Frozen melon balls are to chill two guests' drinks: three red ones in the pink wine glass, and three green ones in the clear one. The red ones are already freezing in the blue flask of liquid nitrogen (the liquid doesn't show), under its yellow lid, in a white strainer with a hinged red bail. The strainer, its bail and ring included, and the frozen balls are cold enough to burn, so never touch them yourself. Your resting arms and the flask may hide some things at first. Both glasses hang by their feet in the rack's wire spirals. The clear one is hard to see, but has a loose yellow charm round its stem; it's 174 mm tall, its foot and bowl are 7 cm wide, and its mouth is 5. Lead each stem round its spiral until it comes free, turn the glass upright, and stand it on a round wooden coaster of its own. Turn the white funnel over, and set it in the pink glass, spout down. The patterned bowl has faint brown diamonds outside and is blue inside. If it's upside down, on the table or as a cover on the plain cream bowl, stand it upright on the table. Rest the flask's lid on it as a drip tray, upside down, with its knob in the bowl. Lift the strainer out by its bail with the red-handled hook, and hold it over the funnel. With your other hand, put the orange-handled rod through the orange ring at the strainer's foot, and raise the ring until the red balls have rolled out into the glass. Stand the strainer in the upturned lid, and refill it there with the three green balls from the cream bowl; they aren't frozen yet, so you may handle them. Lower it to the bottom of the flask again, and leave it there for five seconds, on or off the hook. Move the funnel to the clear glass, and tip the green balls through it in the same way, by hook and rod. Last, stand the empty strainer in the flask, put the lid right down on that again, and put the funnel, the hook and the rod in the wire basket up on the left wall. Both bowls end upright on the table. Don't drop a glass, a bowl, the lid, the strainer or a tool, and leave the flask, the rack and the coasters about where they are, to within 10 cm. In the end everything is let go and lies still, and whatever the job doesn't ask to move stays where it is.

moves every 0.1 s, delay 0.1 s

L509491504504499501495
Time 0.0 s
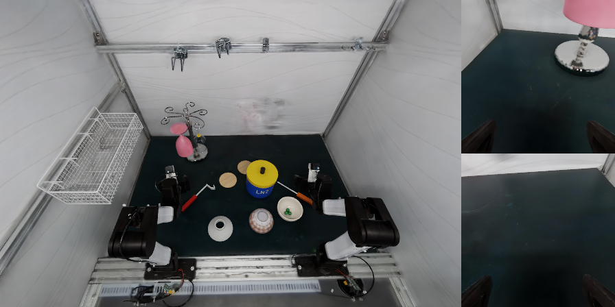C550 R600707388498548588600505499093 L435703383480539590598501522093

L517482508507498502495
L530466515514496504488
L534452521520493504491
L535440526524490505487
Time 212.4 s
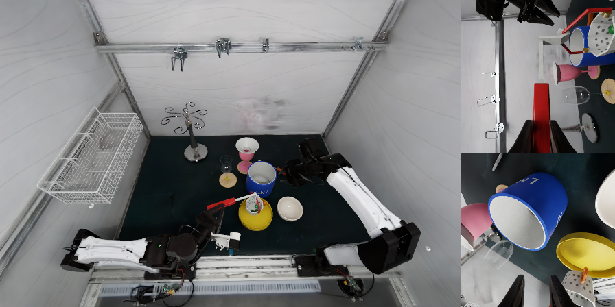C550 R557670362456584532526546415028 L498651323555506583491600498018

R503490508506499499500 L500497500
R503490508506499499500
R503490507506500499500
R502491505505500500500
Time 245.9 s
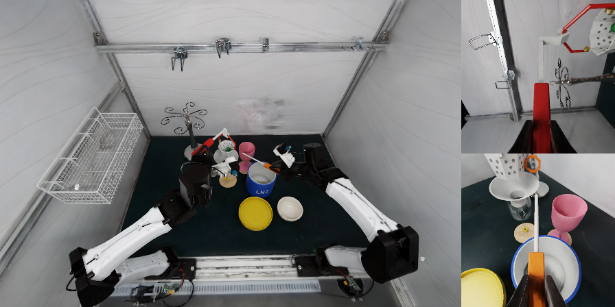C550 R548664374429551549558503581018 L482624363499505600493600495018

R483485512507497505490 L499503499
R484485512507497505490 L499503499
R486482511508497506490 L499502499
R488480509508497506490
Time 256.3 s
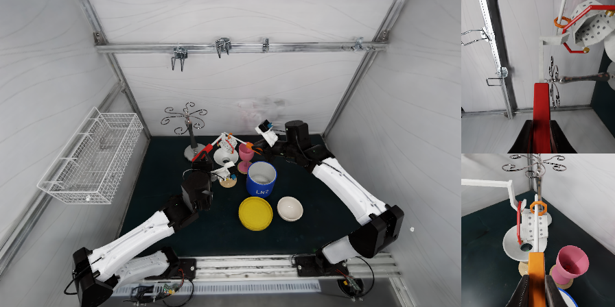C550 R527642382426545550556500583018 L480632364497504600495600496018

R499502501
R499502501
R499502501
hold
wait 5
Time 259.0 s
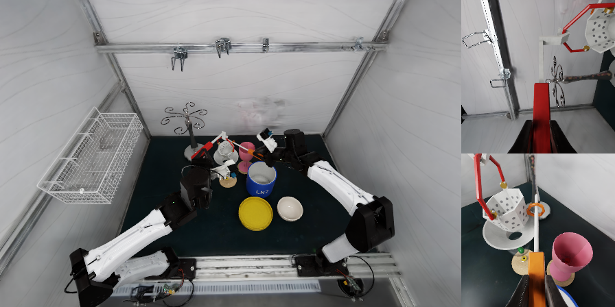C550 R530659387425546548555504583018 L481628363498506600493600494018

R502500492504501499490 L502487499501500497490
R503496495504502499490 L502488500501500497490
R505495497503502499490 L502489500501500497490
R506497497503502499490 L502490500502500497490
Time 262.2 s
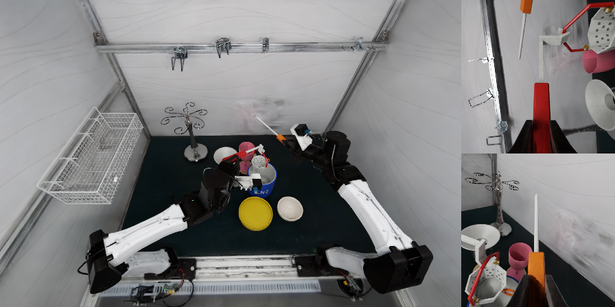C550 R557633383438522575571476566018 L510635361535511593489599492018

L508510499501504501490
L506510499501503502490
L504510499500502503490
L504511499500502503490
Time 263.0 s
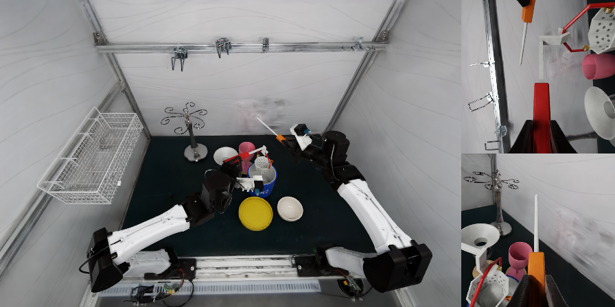C550 R557634384438523575571477566018 L512638361538510592489599494018

L502504500
L500502500
hold
hold
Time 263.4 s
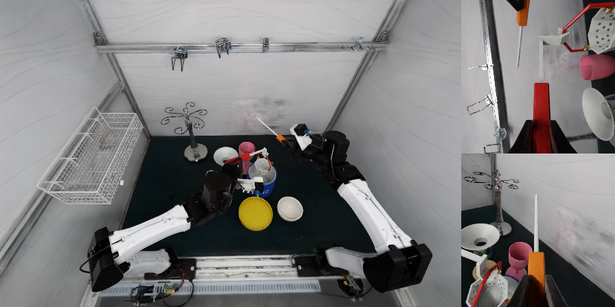C550 R557634384438523575571477566018 L513638361539511592488599494018

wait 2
L498508502
L497514504500498500490
L497519505
L498517505501497499490
L499506505502497497490
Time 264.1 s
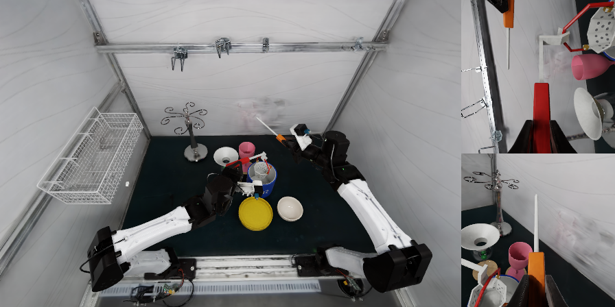C550 R557634384438523575571477566018 L513646361539514591485598491018

L498498505503498497490
L498492504503498496490
L497491503503498496490
L499503503501499499490
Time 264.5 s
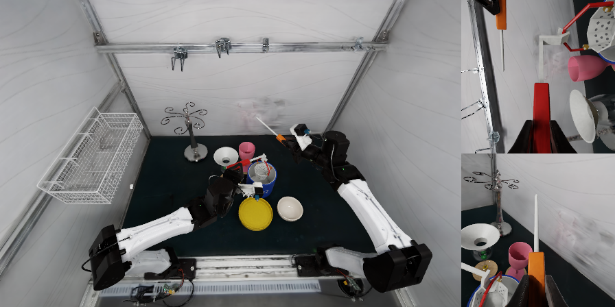C550 R557634384438523575571477566018 L513647361539513591486599492018

L502515502499499502490
L504531502497499505490
L506541503496500508490
L504536503497499507490
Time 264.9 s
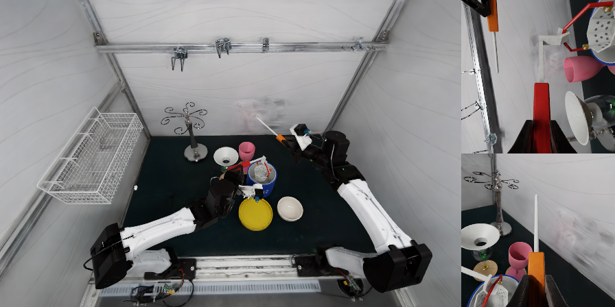C550 R557634384438523575571477566018 L514655362538517591482598490018

L504534503497499507490
L505532503497499506490
L504522502499499503490
L505517503497499505490
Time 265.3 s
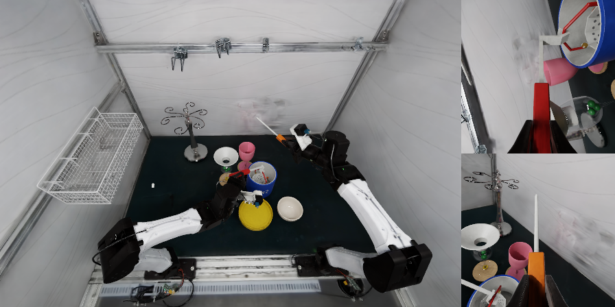C550 R557634384438523575571477566018 L515666362537524590474595485018

L506510504497499507490
L503515502496499509490
L499523499495499511490
L495518499497499508490
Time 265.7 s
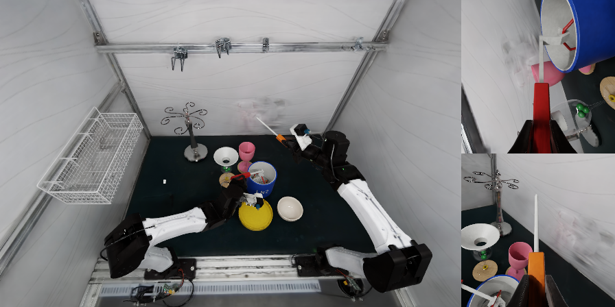C550 R557634384438523575571477566018 L516672363535530589467593482018

L492513499498499505490
L492513501498498504490
L492513502498497503490
L494508502499498502490
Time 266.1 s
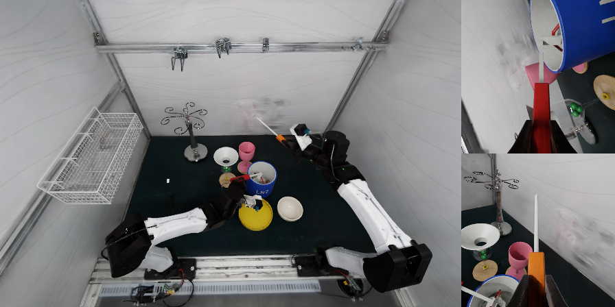C550 R557634384438523575571477566018 L516675363534532588465592481018

L495507502499498502490
L495507502499498503490
L495506502499498502490
L491505500499498503490
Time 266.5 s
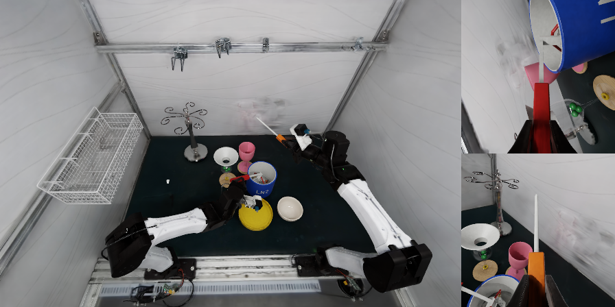C550 R557634384438523575571477566018 L516675362534532589465592481018

L487505497498499503490
L485506494498499503490
L484504493
L488503495
L492504499499498502490
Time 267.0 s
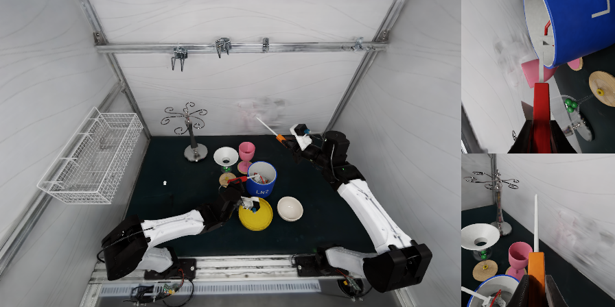C550 R557634384438523575571477566018 L513676361534532589465591480018

L494504500
L495503500
L494489500499499501490
L494475500500499500490
L494463499
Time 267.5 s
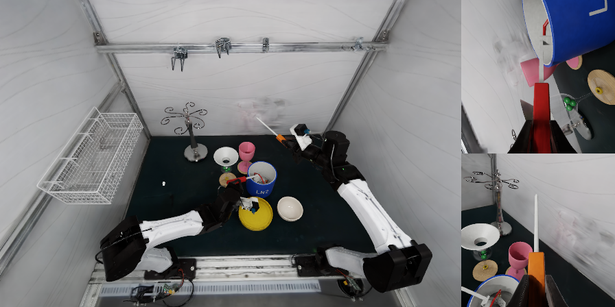C550 R557634384438523575571477566018 L512676361533533588464591479018

L495452500
L494450498501499497490
L492455496501500497490
L491461495502500495490
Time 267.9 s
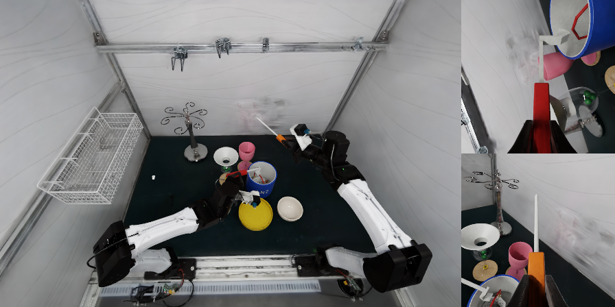C550 R557634384438523575571477566018 L512660361535528590469594483018

L492463494503501493490
L494478496502501496490
L496489499500500498490
L498499501
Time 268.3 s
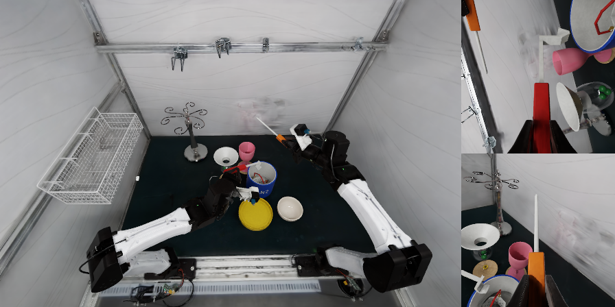C550 R557634384438523575571477566018 L510653360536523590474595486018

L498503501499499501490
L498506502498498502490
L498507502498499502490
L499507502498499502490
L498505501
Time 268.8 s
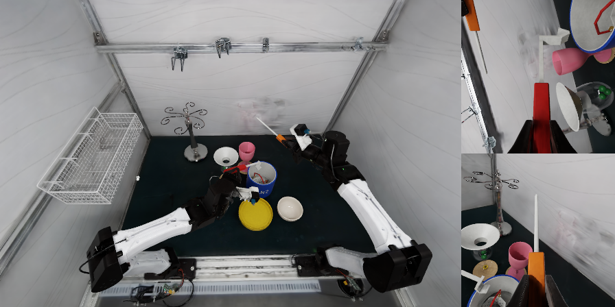C550 R557634384438523575571477566018 L510653360536524590473595486018

L498505501
L498504501
L498504501
L498504501
L498504501
L499502500
hold
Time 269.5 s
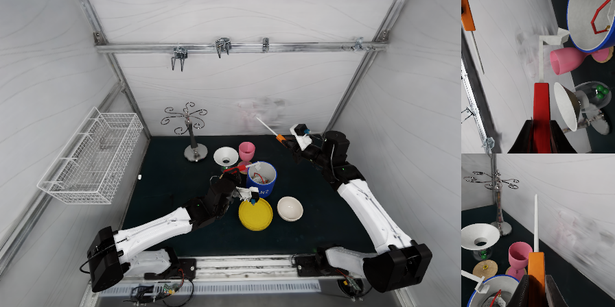C550 R557634384438523575571477566018 L510655360535525590472595484018

hold
hold
hold
L500498500
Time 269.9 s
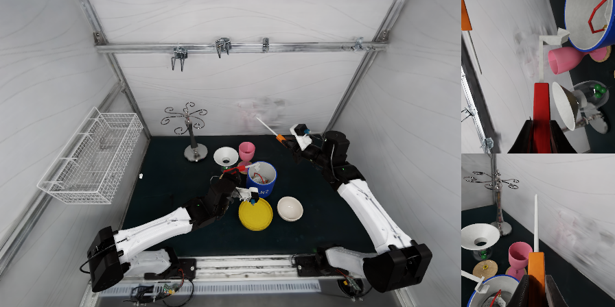C550 R557634384438523575571477566018 L509655360534526590472594484018

L500498500
L501498500
L501498500
L500498500
L500498500
L500498500
L501498500
L500498500
L500498500
hold
L501498500
L501498500
L489493500499497493490
L478487500498494487490
L459479500496490477490
L445475498494487470490
L440477497492486466490
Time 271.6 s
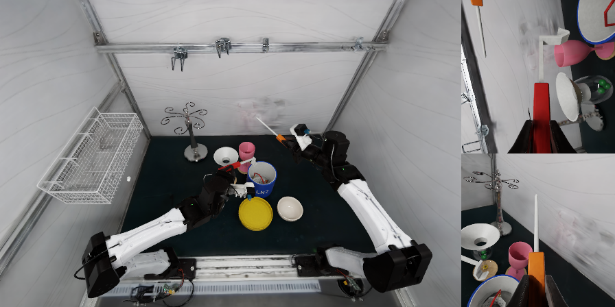C550 R557634384438523575571477566018 L499647361530520593492598482018

L441485496490486465490
L445491497488487466490
L447492497487488465490
L447487497488488464490
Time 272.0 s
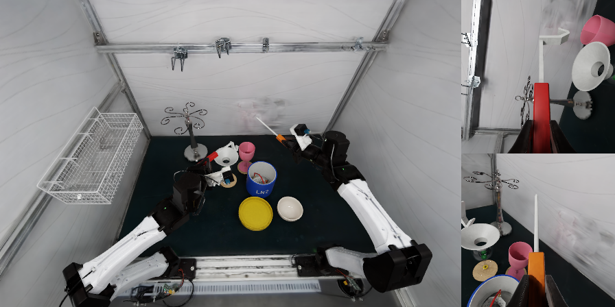C550 R557634384438523575571477566018 L478639362517516597531593479018

L448483495489489463490
L449483495489490462490
L452485495489491462490
L454487496489492462490
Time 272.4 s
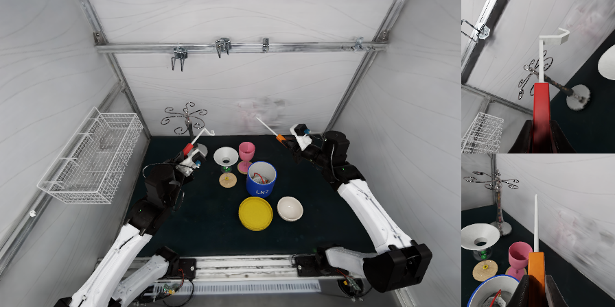C550 R557634384438523575571477566018 L457628362504516599567573485018

L457489496489493461490
L458489496489493461490
L461489497489494460490
L462492499488495459490
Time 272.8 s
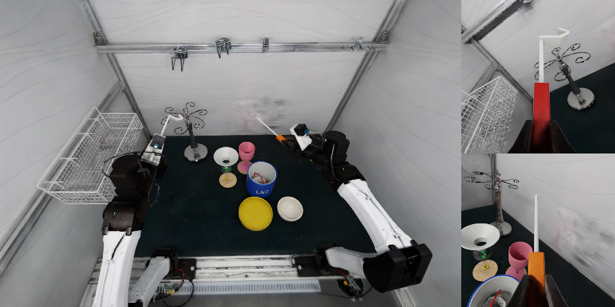C550 R557634384438523575571477566018 L436617360492518598590543499018

L463493499489496458490
L464492498490496458490
L465491498490496457490
L465493499490496457490
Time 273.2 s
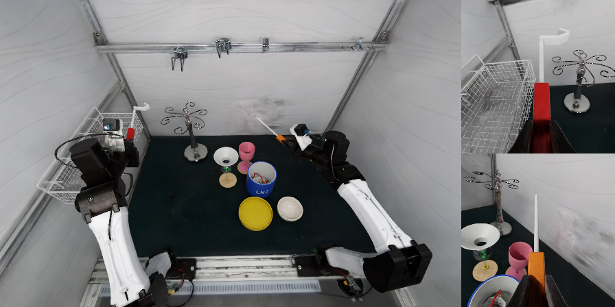C550 R557634384438523575571477566018 L417610361486529595599507513018

L464493497491495457490
L464501496491494456490
L463509496491493455490
L470523496491494458490
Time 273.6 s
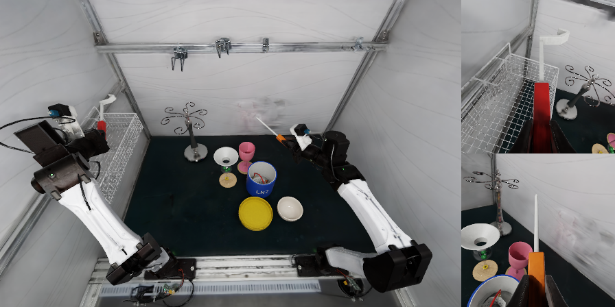C550 R557634384438523575571477566018 L398602361484537592593473527018

L477533495492495462490
L495531495493499472490
L506520497496502482490
L512508499499504490490
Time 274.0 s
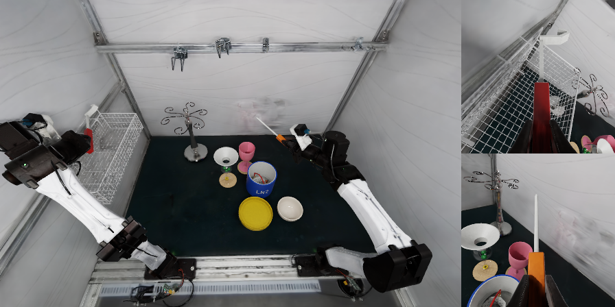C550 R557634384438523575571477566018 L389609359488547588579451537018

L511504499500504493490
L510504499500504494490
L509503499500504495490
L506504500500503496490
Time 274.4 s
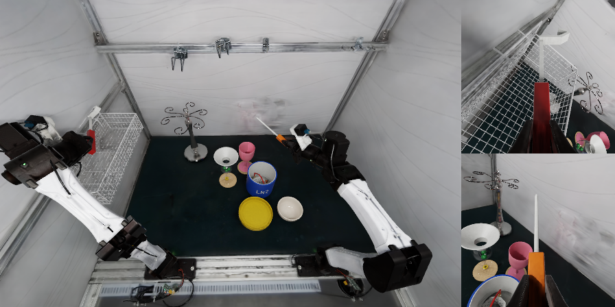C550 R557634384438523575571477566018 L391610359492547588578448535018

L503503500
L501502501
L500503500
L499503500
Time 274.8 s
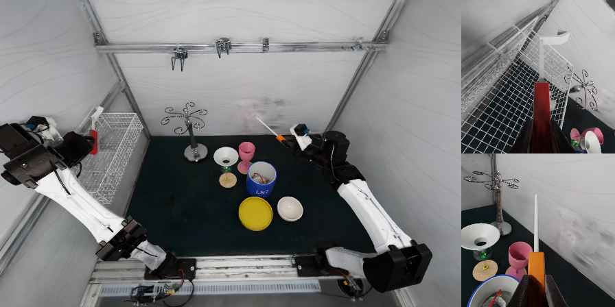C550 R557634384438523575571477566018 L393610359494547588577446533018

L499503500
hold
hold
hold
